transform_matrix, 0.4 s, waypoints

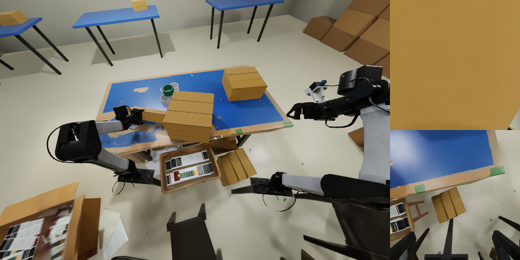R 274 -440 309, 47 1 -88, 1 -100 -1, 95. L 412 451 95, 82 -12 -56, 55 -9 83, 65. Camera -84 3 717, 52 7 -85, 8 -100 -3
right matrix: 0.883 0.011 0.468 0.274 0.006 -1.000 0.013 -0.440 0.468 -0.009 -0.883 0.309; gripper: 0.095
left matrix: 0.153 0.554 0.818 0.412 0.988 -0.090 -0.124 0.451 0.004 0.828 -0.561 0.095; gripper: 0.065

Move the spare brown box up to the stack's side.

left matrix: 0.103 0.469 0.877 0.432 0.995 -0.050 -0.090 0.449 0.001 0.882 -0.472 0.087; gripper: 0.024
